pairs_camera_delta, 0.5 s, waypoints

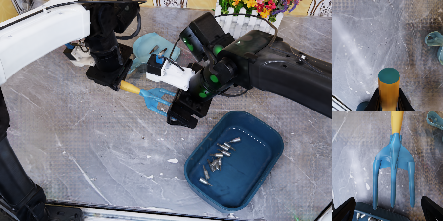R 29 -15 677, -44 32 84, 35 -80 49, 91. L -117 -67 730, 5 45 89, 42 -82 39, 23. Camera 726, -1 -53 -85

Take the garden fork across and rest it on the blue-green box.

R: position x=-27 y=-12 z=+18 rotation rx=+1.7 ry=-0.3 rz=+5.0 grip=+1 | L: position x=+1 y=-1 z=+0 rotation rx=+0.3 ry=+0.2 rz=-0.1 grip=-23
